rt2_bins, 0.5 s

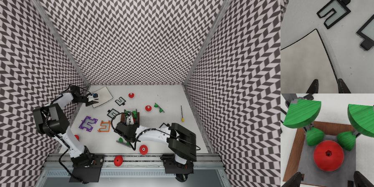R 233 24 98, 69 9 -71, 13 -99 0, 73. L 437 344 112, 40 -54 -74, -92 -24 -32, 27. Camera -45 -55 799, 63 1 -77, 0 -100 -1

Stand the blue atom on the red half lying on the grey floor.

0 128 128 128 128 128 128 51 153 166 130 155 121 138 183
